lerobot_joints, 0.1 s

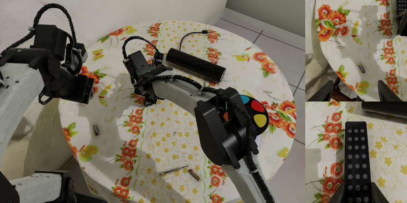R joints 50 146 122 -36 27 42, 445 139 36, 64 5 -77, 2 -100 -5, 40. L joints 11 63 56 -56 5 9, 259 309 175, 46 1 -89, 3 -100 0, 70. Camera -120 -2 719, 59 15 -80, 26 -97 0
{"right_j1.pos": 49.8, "right_j2.pos": 145.9, "right_j3.pos": 121.9, "right_j4.pos": -36.0, "right_j5.pos": 26.9, "right_j6.pos": 42.4, "right_grip.pos": 42, "left_j1.pos": 11.4, "left_j2.pos": 63.3, "left_j3.pos": 55.9, "left_j4.pos": -55.8, "left_j5.pos": 4.6, "left_j6.pos": 9.0, "left_grip.pos": 75}

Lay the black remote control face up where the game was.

{"right_j1.pos": 49.7, "right_j2.pos": 147.1, "right_j3.pos": 121.0, "right_j4.pos": -36.7, "right_j5.pos": 29.0, "right_j6.pos": 42.3, "right_grip.pos": 31, "left_j1.pos": 11.9, "left_j2.pos": 62.5, "left_j3.pos": 56.1, "left_j4.pos": -58.5, "left_j5.pos": 4.8, "left_j6.pos": 10.0, "left_grip.pos": 75}
